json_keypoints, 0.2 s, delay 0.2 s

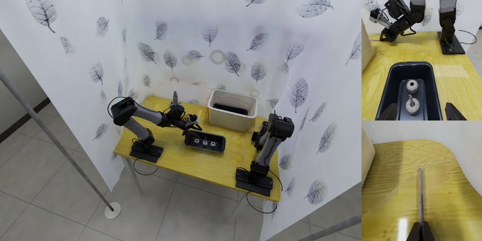R 346 -353 13, 84 -6 -53, -7 -100 0, 6. L 125 31 145, 0 -94 -34, -100 0 0, 59. Camera -570 -74 998, 65 21 -73, 31 -95 0
{"right": {"points": [244.7, -345.5, 77.1, 346.9, -340.2, 13.0, 345.0, -365.7, 13.0]}, "left": {"points": [124.8, 144.1, 185.3, 85.3, 31.1, 144.8, 164.7, 31.2, 144.7]}}

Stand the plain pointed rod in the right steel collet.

{"right": {"points": [239.8, -342.1, 89.3, 338.0, -341.1, 19.6, 336.0, -361.0, 19.3]}, "left": {"points": [124.7, 144.0, 185.3, 84.7, 31.0, 144.8, 165.0, 31.1, 144.8]}}
